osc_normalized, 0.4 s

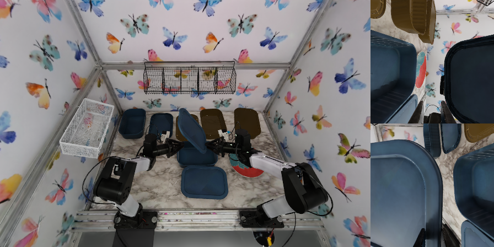R 321 -55 183, 29 92 -27, -11 -25 -96, 19. L 337 82 163, 35 -92 -19, 7 -17 98, 20. Camera -122 67 906, 64 0 -77, -1 -100 0

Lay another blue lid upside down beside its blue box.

[-0.012, 0.046, -0.008, 0.226, -0.009, 0.009, 1.00, -0.002, -0.122, 0.030, -0.142, 0.006, -0.010, 0.56]
